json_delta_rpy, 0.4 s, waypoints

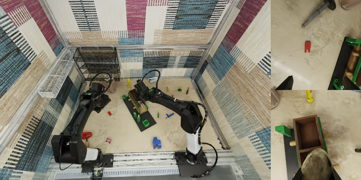R 422 12 155, 60 17 -78, 26 -96 -1, 39. L 324 274 187, 39 -4 -92, 64 -70 30, 75. Camera -111 61 889, 62 -2 -78, -3 -100 0

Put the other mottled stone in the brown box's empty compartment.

{"right": {"position": {"x": 49.7, "y": 37.9, "z": -1.5}, "rotation": {"roll": 2.0, "pitch": -7.7, "yaw": 11.0}, "grip": 0.00}, "left": {"position": {"x": 0.4, "y": 0.6, "z": -0.8}, "rotation": {"roll": -0.1, "pitch": 0.3, "yaw": 0.0}}}
